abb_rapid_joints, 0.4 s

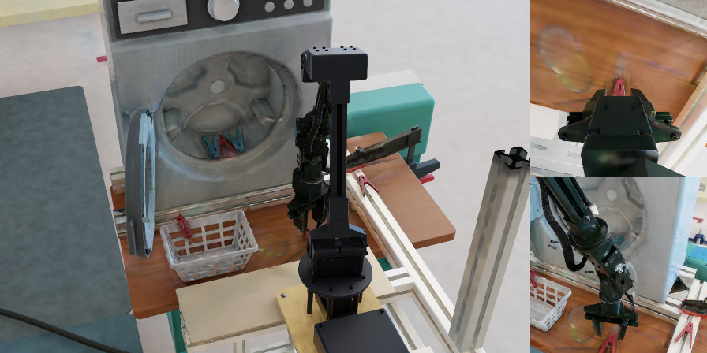R joints -12 21 42 1 27 -32, 238 -51 43, -2 1 -100, 32 -95 -2, 31. Camera -645 296 915, 74 -22 -63, -29 -96 0
MoveAbsJ [-12.3,20.5,42.3,0.8,27.4,-31.7], vmax, fine, tool0;
g_MoveTo 30.9;

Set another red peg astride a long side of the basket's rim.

MoveAbsJ [-12.3,20.6,42.1,0.3,26.6,-31.4], vmax, fine, tool0;
g_MoveTo 31.6;
